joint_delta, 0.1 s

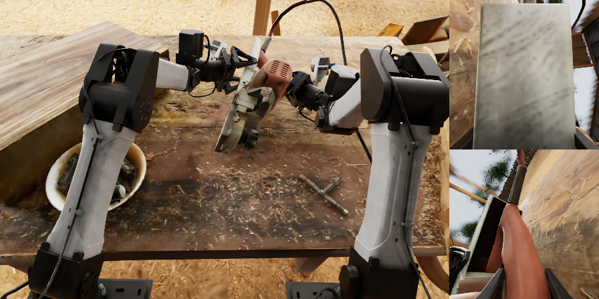R joints -6 136 71 55 -46 53, 567 -168 76, 75 65 -12, 24 -44 -87, 45. L joints -15 149 110 19 56 -62, 577 -69 100, 30 -94 -19, -14 -24 96, 78. Camera -77 1 542, 63 -1 -77, 1 -100 2

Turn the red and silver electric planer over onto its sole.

R490462445493522476455 L495515532473552499460
